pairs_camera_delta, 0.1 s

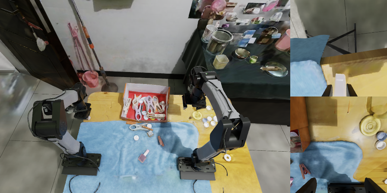R 250 61 860, -3 56 83, 100 5 0, 69. L -362 127 976, -2 57 82, 16 -81 57, 21. Camera 923, 3 -55 -83

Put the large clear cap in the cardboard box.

R: position x=+0 y=+0 z=+0 grip=+1 | L: position x=+1 y=+0 z=+0 rotation rx=-0.1 ry=+0.1 rz=+0.0 grip=-10
